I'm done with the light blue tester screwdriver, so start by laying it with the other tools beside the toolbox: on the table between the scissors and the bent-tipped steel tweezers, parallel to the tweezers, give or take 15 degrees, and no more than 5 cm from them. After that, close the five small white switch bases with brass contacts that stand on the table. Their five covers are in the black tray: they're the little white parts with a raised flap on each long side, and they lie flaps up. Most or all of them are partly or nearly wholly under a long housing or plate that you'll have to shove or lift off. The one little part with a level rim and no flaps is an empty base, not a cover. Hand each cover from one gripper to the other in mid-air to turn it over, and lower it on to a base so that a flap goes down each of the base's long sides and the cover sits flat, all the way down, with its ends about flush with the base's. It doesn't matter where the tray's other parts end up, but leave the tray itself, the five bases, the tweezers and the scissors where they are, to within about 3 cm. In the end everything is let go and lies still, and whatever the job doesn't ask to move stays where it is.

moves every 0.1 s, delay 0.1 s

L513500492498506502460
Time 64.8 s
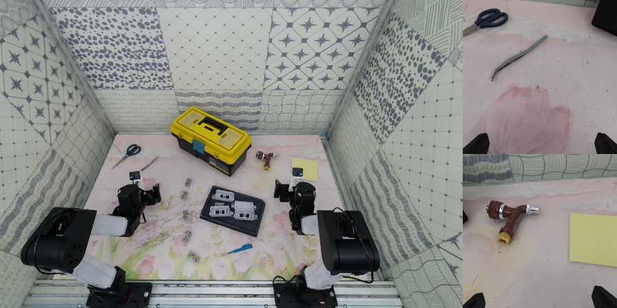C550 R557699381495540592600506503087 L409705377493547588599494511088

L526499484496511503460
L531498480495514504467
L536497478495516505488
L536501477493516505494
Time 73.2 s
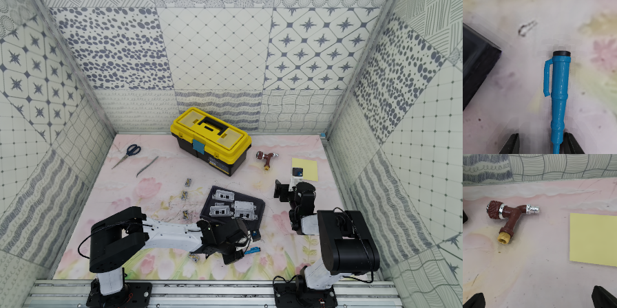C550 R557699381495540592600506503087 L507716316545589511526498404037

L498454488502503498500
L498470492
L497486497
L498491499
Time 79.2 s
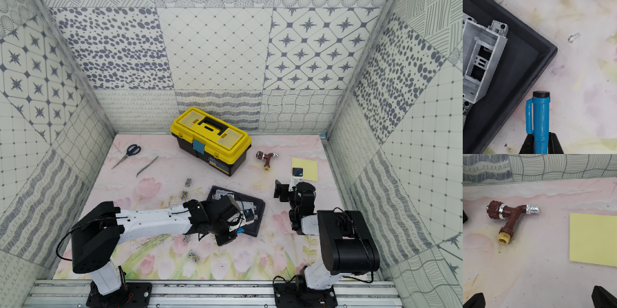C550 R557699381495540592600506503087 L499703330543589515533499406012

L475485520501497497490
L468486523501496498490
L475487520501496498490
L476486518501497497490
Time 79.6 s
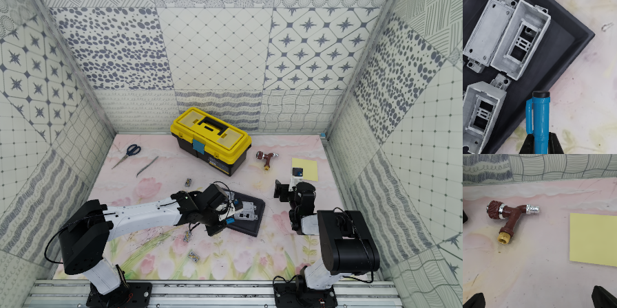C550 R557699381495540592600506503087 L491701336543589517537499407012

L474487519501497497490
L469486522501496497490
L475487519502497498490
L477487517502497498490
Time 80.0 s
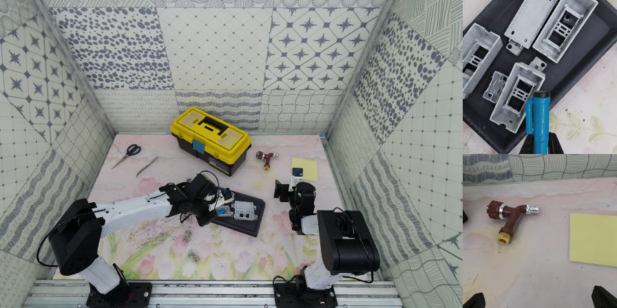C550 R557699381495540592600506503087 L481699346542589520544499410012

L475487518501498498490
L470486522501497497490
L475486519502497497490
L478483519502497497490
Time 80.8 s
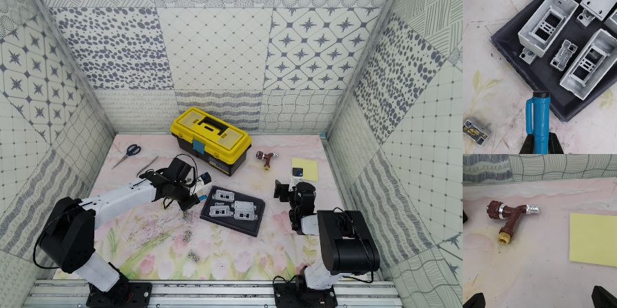C550 R557699381495540592600506503087 L462698359539589523554499416012

L479484524503497497490
L473485528502497497490
L479487524503497497490
L479494522502498498490
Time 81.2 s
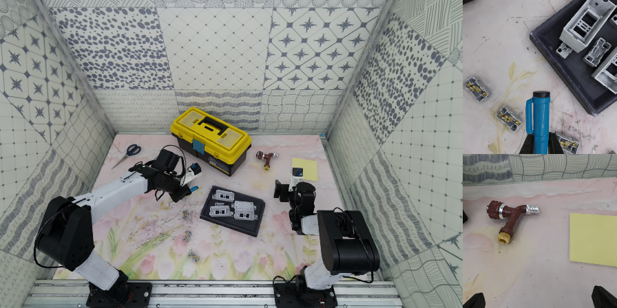C550 R557699381495540592600506503087 L454694367538588528559500419012

L478498521500498498490
L474499527500497498490
L478496524501497498490
L479497523502497498490
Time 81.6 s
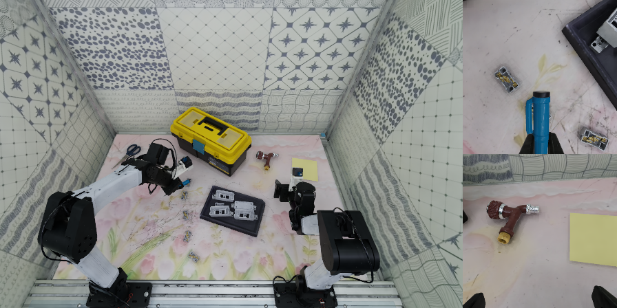C550 R557699381495540592600506503087 L446696373537589528562499422012

L479498524502498498490
L474501529502497498490
L478500524502497498490
L478500523502497498490
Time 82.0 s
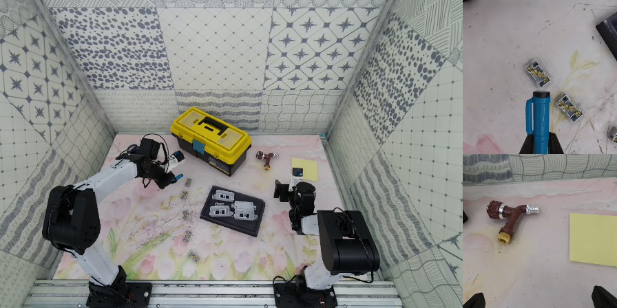C550 R557699381495540592600506503087 L436698381535589530567499426012

L478499525502497498490
L474499531503496498490
L478500525502497498490
L478500523502497498490
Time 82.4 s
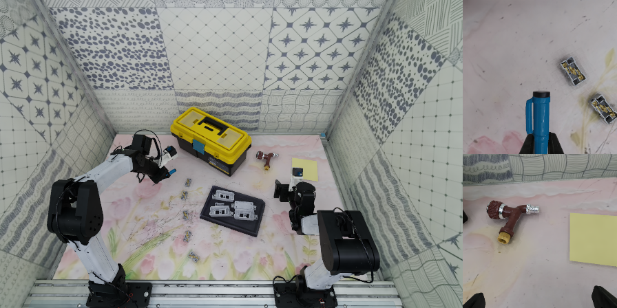C550 R557699381495540592600506503087 L429699388534588532570499429012

L477500525502497498490
L471501530502496498490
L477501523501496498490
L477501522501497498490
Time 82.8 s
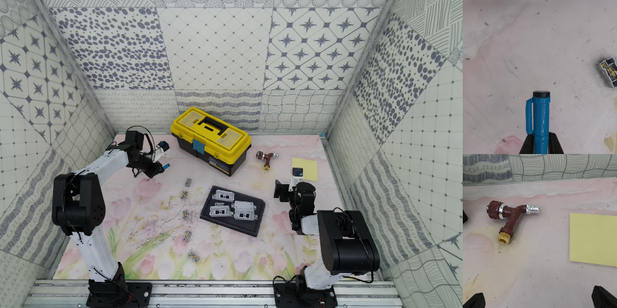C550 R557699381495540592600506503087 L419701397532588535575500433012

L477501523501497498490
L472502529502496498490
L476502522501496498490
L476503521500496498490
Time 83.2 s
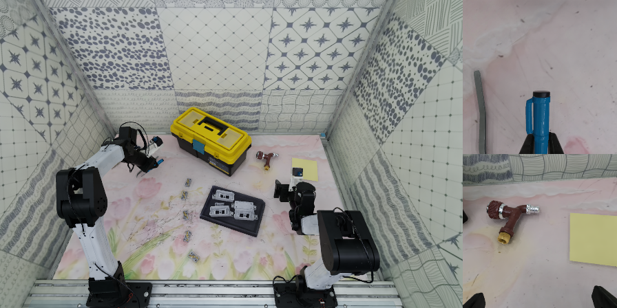C550 R557699381495540592600506503087 L411703405530588537578500437012

L476502523500496498490
L473502527501496498490
L477503520501496498490
L480504515500497498490
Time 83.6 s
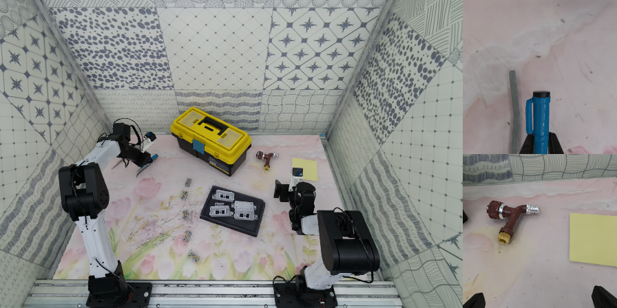C550 R557699381495540592600506503087 L402705413528588539581500441012

L485502514500498498490
L486501516501498498490
L487501513
L489502510500498498490
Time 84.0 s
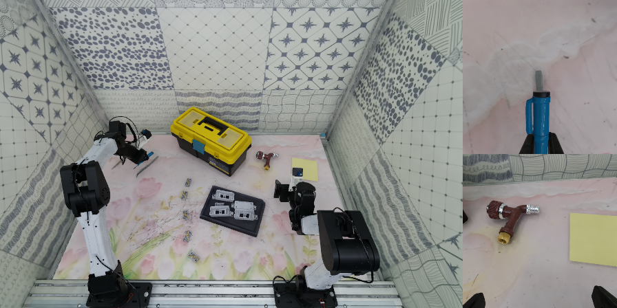C550 R557699381495540592600506503087 L398706417527588540583500444012

L492501509
L493500508
L494500507500499498490
L493500507
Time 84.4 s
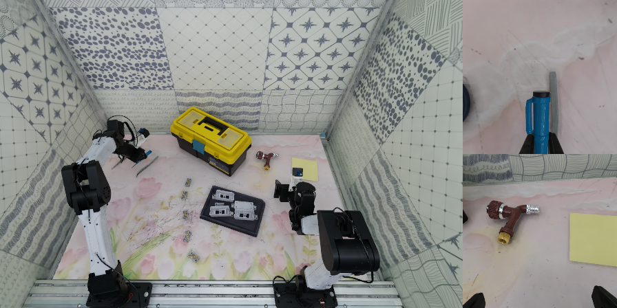C550 R557699381495540592600506503087 L395707419526588540583500445012

L493501507500498498490
L494500506
L497500504
L499499502
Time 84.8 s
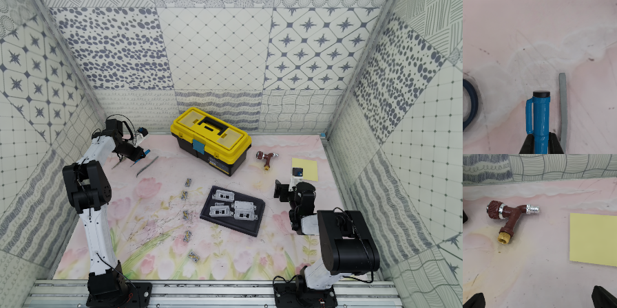C550 R557699381495540592600506503087 L394707420526588540584500446012

L499499502
L499499503
L499499503
L499499503
hold
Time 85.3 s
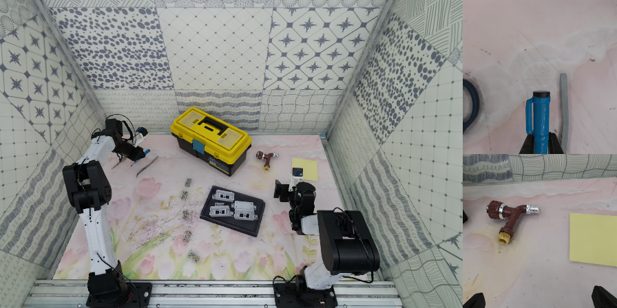C550 R557699381495540592600506503087 L393707421526588540584499446012

hold
hold
hold
hold
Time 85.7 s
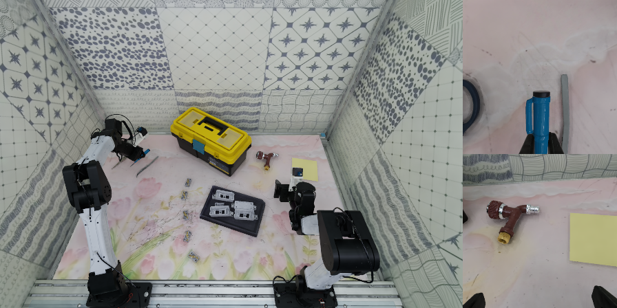C550 R557699381495540592600506503087 L393707421527587540584499446012

L498508501
L496516502
L495521503
L495521504501500499490
L497516503
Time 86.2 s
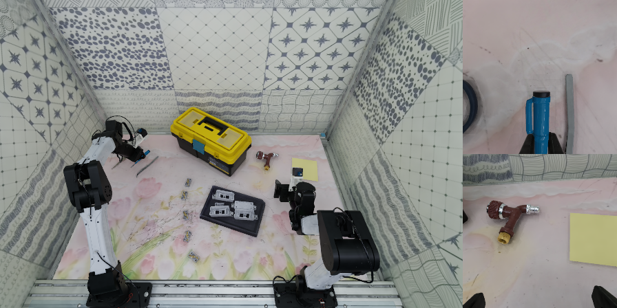C550 R557699381495540592600506503087 L392711422527588540585498447012

L499513502
L500513500
L500514500
L501515499
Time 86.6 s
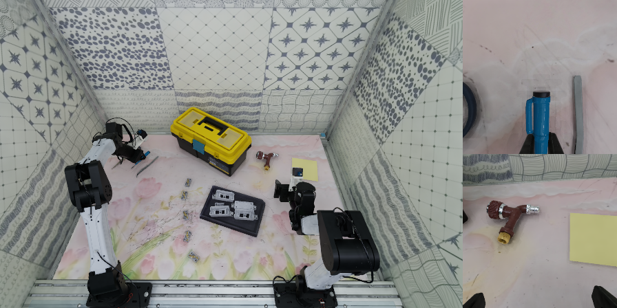C550 R557699381495540592600506503087 L392713422528587541585498447012

L500515499
L500515498
L500513498
L500510499
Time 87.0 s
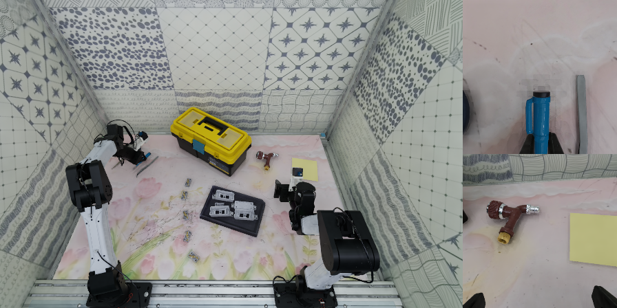C550 R557699381495540592600506503087 L392716422528587541585497447012

L500508499
L500506499
L500506499
L500506498
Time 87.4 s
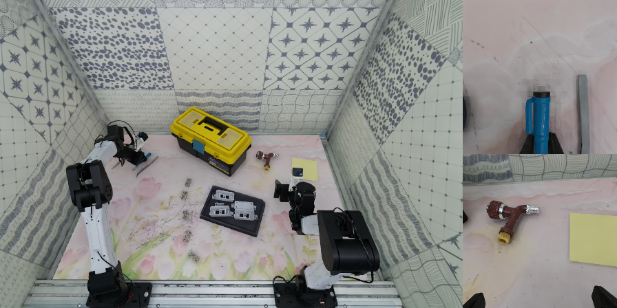C550 R557699381495540592600506503087 L392717423528587541585498447012

L500505498
L500504498
hold
hold
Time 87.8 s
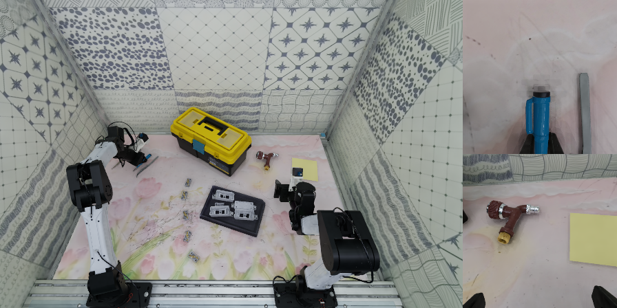C550 R557699381495540592600506503087 L392718422528587541585497447012

hold
hold
R500500500500500500467 L501500499500500501518
R500500500500500500467 L500500499500500501518
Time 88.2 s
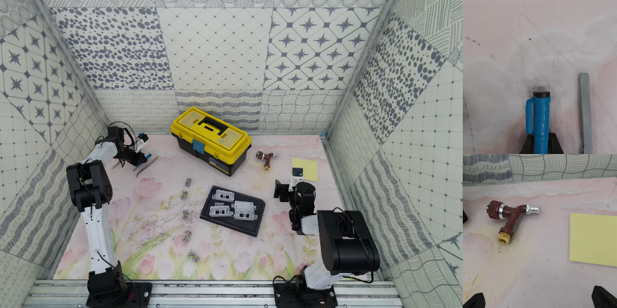C550 R557699381495540592600506503080 L392718422528587541584498446013

R500500500500500500483 L500500500500500501515
hold
hold
hold
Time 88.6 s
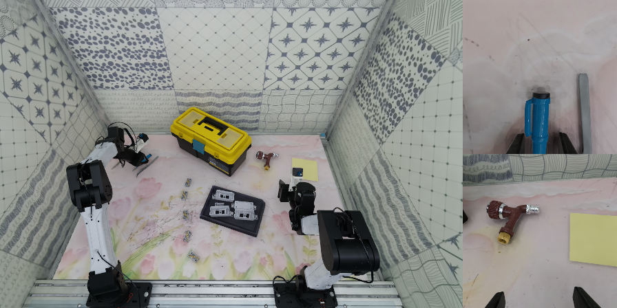C550 R557699381495540592600506503055 L392718422529586541584497446028

R497480499499498499500 L500477498
R494461497498495498500 L501455497
R488460496497491496500 L507447486503497500500
R483472495496487494500 L512442479508494498500
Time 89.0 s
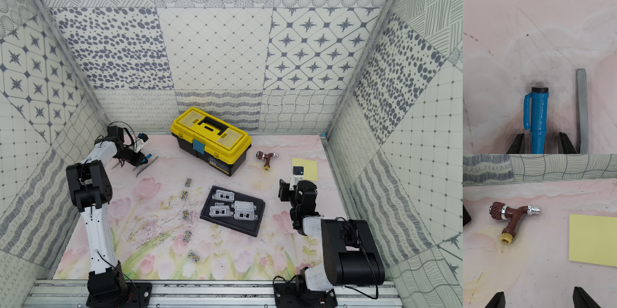C550 R556693380494540592600505504055 L391716421528588539584497447028

R480500490490485492500 L516444473510492497500
R480514486487484491500 L518450478515491497500
R477507487489483491500 L520459481517490497500
R475496490493482492500 L522468478517489497500
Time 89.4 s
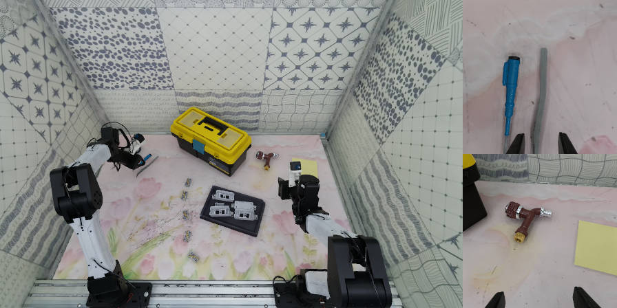C550 R553690378487547587599500515055 L395706408527586544588497452028

R475492492495482492500 L521467481519488497500
R476493491495482492500 L519464483521488497500
R476494490494482492500 L518462484521488497500
R476494489494482493500 L518461485521488497500
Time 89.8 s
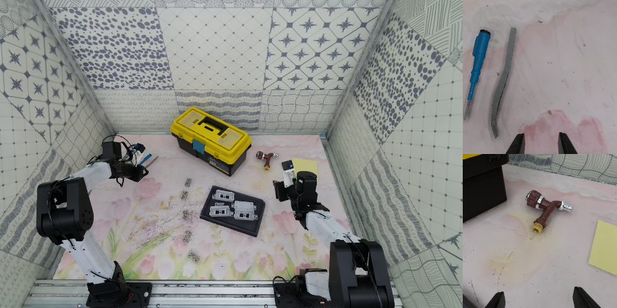C550 R547690376477554581595495530055 L403704394525581553592498460028

R476493489494482493500 L518462484521487496500
R476493488495482493500 L519464481520487496500
R476493488495481493500 L518466479520487496500
R476494487494481493500 L517465479520487496500
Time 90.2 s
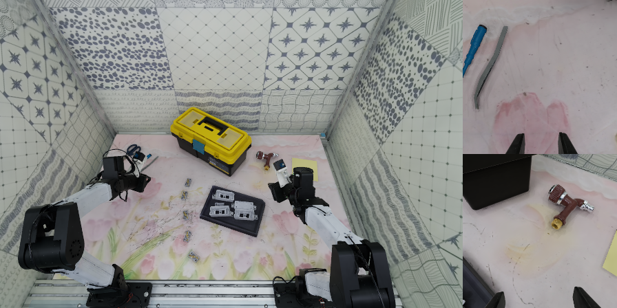C550 R541689373470561573589491545055 L409699382521573565595500469028

R477494487494482493500 L516466479519487495500
R473496485492480492500 L509470491515489496500
R471499483490478490500 L502475502512492497500
R470501482489476489500 L497481509509494498500
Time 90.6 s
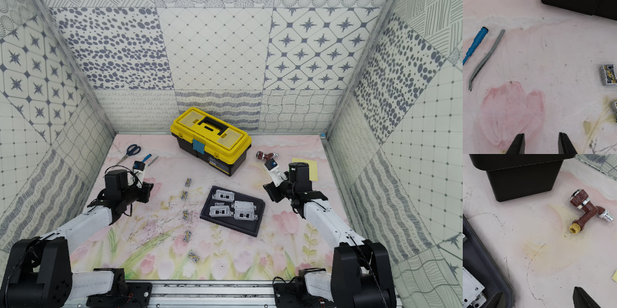C550 R535687371463567564580487559055 L415694373517564575597500477028

R471502480488475489500 L498486508506496498500
R472503478488475489500 L500487506505497498500
R472503476487475489500 L501486506505498498500
R472502475487475489500 L501487506505499499500
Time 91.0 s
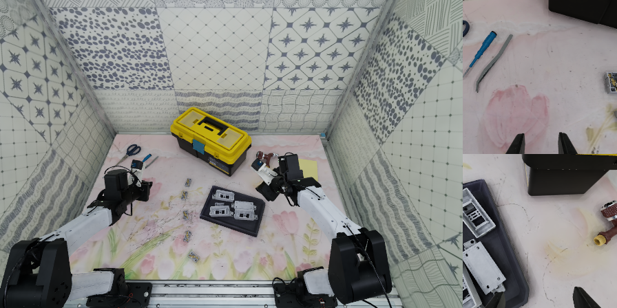C550 R526686369458577549563485576055 L414693374515562577598500481028

R472502474487475489500 L501488505505500499500
R473502474487475489500 L501490504504500499500
R475502473487475489500 L501494502
R478502474487477489500 L501497501
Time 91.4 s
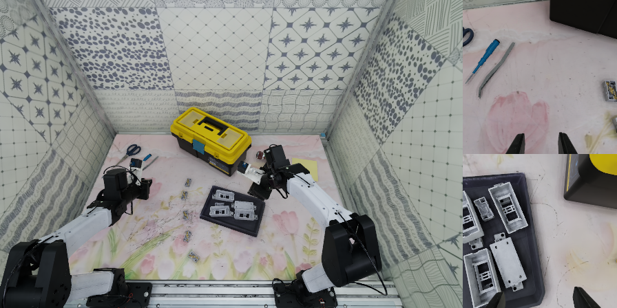C550 R517685365458585531542488590055 L414691375514559579598500482028

R482502476488480490500
R486502477489483491500
R493503481491488493500
R495503483492490493500
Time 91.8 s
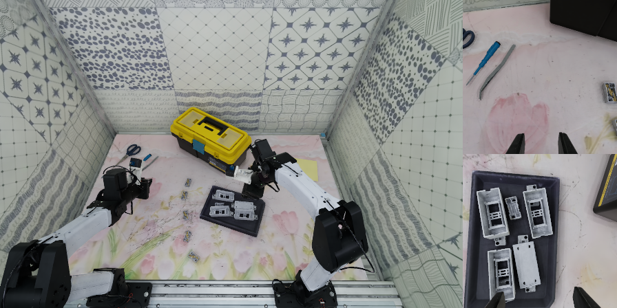C550 R509685361460591515522493597055 L414690376514558580598500482028

R496502486493491494500
R493501487494491494500
R493501487494491494500
R493501487494491494500
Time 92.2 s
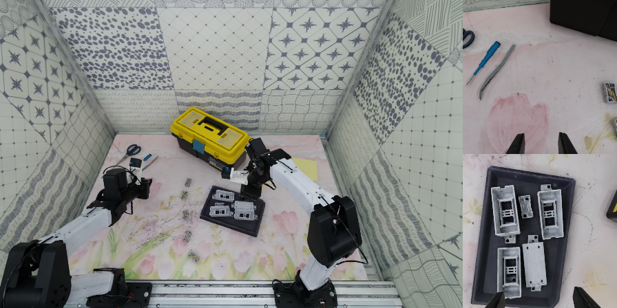C550 R507685359463592509515496599055 L414690376514558580598500482028

R494501488493491494500
R497501489494493495500
R500501490495495497500
R502502490496497497500
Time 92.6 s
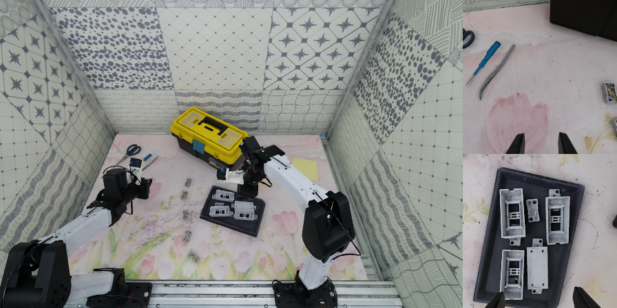C550 R505685359465594505509498600055 L414690376514558580598500482028

R502501491496497498500
R501501492497498498500
R501501492497498498500
R500501494497498498500
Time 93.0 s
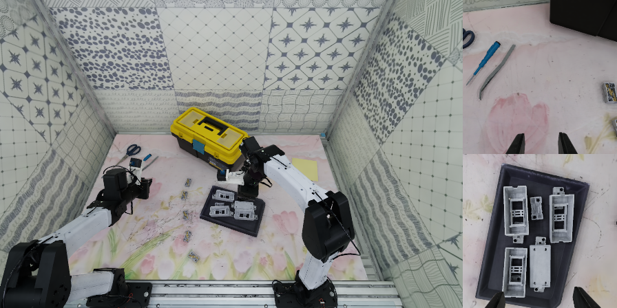C550 R506685358466594503508499600055 L414690376514558580598500482028

R500500496
hold
hold
hold
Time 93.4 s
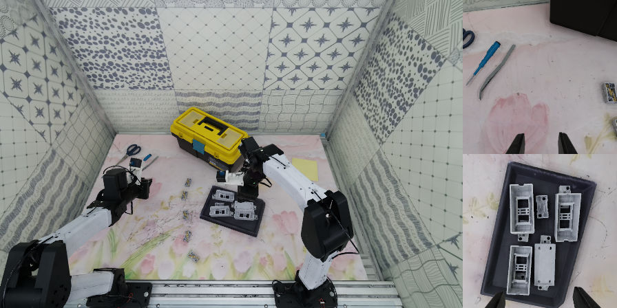C550 R506685356467594501506501600055 L414690376514558580598500482028

hold
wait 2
R492511509500501499500
R484521516
R478530523500502497500
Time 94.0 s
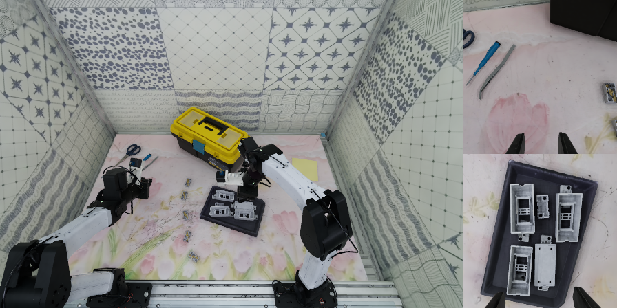C550 R505686357468595500506502600055 L414690376514558580598500482028

R484523519501502498500
R483520521503503498500
R482520522503504498500
R478525525503504498500
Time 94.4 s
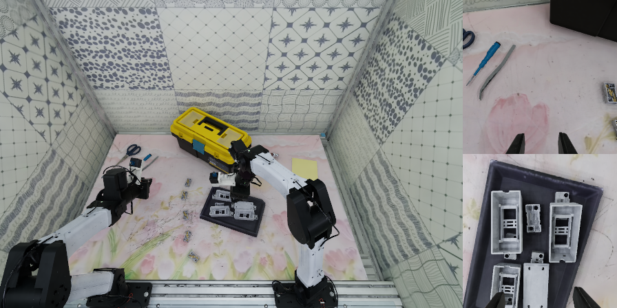C550 R499696363472596499505503600055 L414690376514558580598500482028

R484521519502504498500
R489521514501504499500
R491517513502503499500
R490518513502503500500
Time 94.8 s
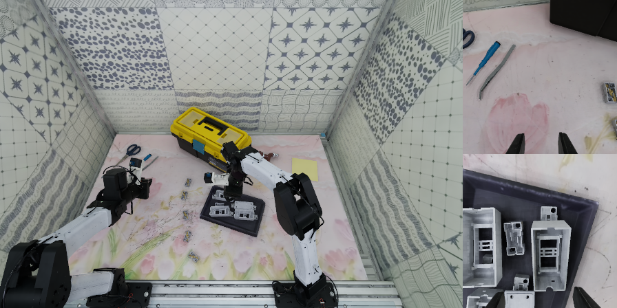C550 R494704368474597499507503600055 L414690376514558580598500482028

R490518511502503499500
R493516509
R495509508
R497507507
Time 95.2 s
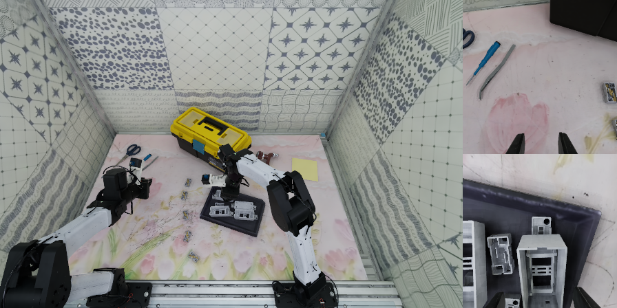C550 R492709369476597499507503600055 L414690376514558580598500482028

R498507505
R499508503
R500511501
R502514498
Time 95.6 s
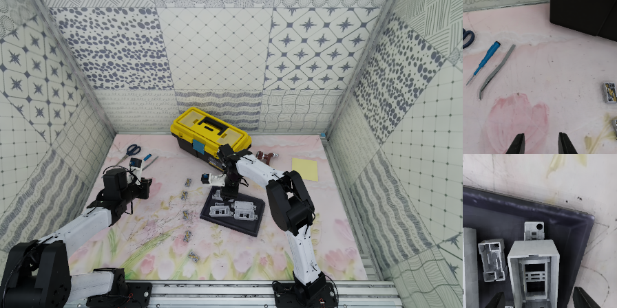C550 R491709371475597501507500600055 L414690376514558580598500482028

R503517496
R504515496
R503512497
R503509497
